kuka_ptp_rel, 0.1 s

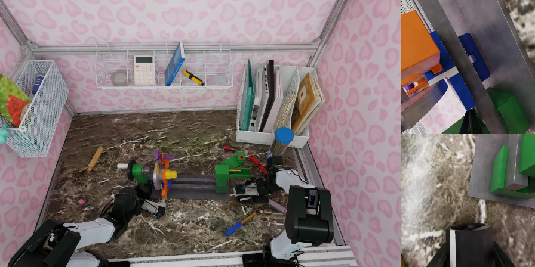R joints -9 94 46 -44 -33 -105, 249 -249 24, 5 55 -83, 99 7 10, 46. L joints -31 81 14 39 -6 107, 303 144 59, 80 -35 -49, -28 51 -82, 0. Camera -88 -45 979, 57 -3 -82, -5 -100 0

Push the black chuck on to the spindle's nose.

R: GRIP(2.2)
L: PTP_REL {A1 -0.48, A2 0.36, A3 0.32, A4 -0.18, A5 -0.47, A6 -0.12}
